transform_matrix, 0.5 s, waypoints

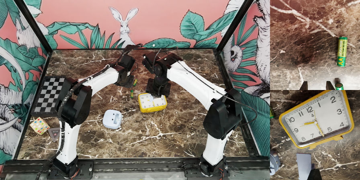R 302 -83 144, 2 8 -100, -27 -96 -8, 1. L 440 62 50, 37 -11 -92, -25 -97 1, 25. Camera -83 20 836, 52 -1 -85, -1 -100 0
right matrix: 0.963 -0.270 0.017 0.302 -0.270 -0.960 0.076 -0.083 -0.004 -0.078 -0.997 0.144; gripper: 0.001
left matrix: 0.894 -0.250 0.372 0.440 -0.226 -0.968 -0.107 0.062 0.387 0.011 -0.922 0.050; gripper: 0.025

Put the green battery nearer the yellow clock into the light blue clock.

right matrix: 0.963 -0.268 0.017 0.301 -0.269 -0.960 0.075 -0.082 -0.004 -0.077 -0.997 0.144; gripper: 0.000
left matrix: 0.829 -0.326 0.455 0.461 -0.288 -0.945 -0.151 0.009 0.480 -0.006 -0.877 0.056
